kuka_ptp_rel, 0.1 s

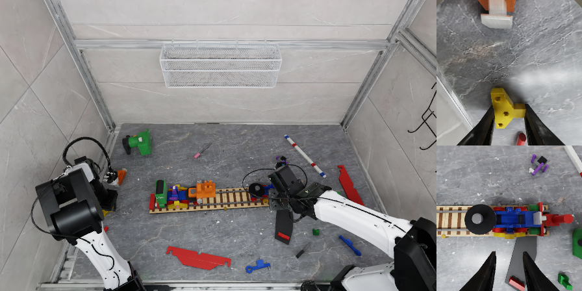R joints 36 81 49 -31 16 28, 291 -150 109, 51 4 -86, 7 -100 0, 39. L joints 30 111 69 -47 0 37, 298 475 13, 0 0 -100, -13 -99 0, 42. Camera -120 65 888, 64 -1 -77, 0 -100 1

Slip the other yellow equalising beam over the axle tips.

R: GRIP(39.9)
L: PTP_REL {A1 -0.85, A2 -1.86, A3 -1.47, A4 -0.17, A5 -0.08, A6 -3.43}
L: GRIP(31.2)
